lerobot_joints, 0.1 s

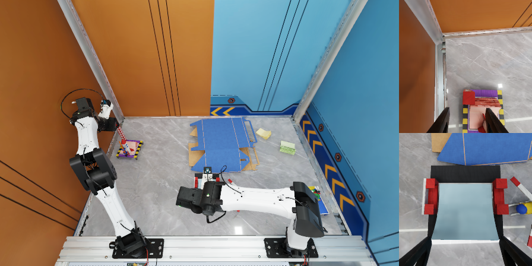R joints 77 103 87 -65 31 76, 167 27 134, 53 -1 -85, -3 -100 0, 86. L joints 26 125 123 -54 21 26, 518 501 184, 63 -8 -78, -11 -99 1, 43. Camera -135 49 875, 65 1 -76, 0 -100 -1
{"right_j1.pos": 76.6, "right_j2.pos": 103.3, "right_j3.pos": 87.0, "right_j4.pos": -65.4, "right_j5.pos": 30.8, "right_j6.pos": 76.2, "right_grip.pos": 92, "left_j1.pos": 26.4, "left_j2.pos": 125.1, "left_j3.pos": 123.0, "left_j4.pos": -53.7, "left_j5.pos": 20.7, "left_j6.pos": 26.3, "left_grip.pos": 46}

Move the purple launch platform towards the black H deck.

{"right_j1.pos": 77.5, "right_j2.pos": 103.0, "right_j3.pos": 91.5, "right_j4.pos": -70.9, "right_j5.pos": 30.8, "right_j6.pos": 76.9, "right_grip.pos": 93, "left_j1.pos": 25.7, "left_j2.pos": 125.7, "left_j3.pos": 121.1, "left_j4.pos": -49.8, "left_j5.pos": 20.2, "left_j6.pos": 25.9, "left_grip.pos": 46}
